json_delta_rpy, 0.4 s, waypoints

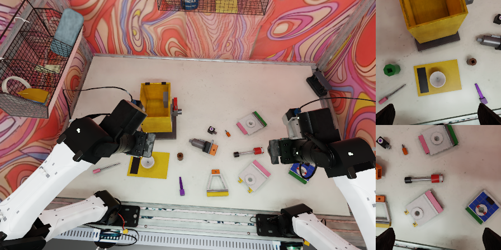R 197 -250 216, 43 8 -90, 17 -99 0, 91. L 192 200 227, 44 -8 -89, -17 -98 1, 91. Camera -87 24 853, 48 3 -88, 6 -100 0

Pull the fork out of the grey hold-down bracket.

{"right": {"position": {"x": -0.7, "y": 0.4, "z": 1.4}, "rotation": {"roll": 0.3, "pitch": -0.1, "yaw": 0.2}}, "left": {"position": {"x": 24.2, "y": -12.9, "z": -1.9}, "rotation": {"roll": 0.8, "pitch": -4.7, "yaw": 1.6}, "grip": 0.55}}
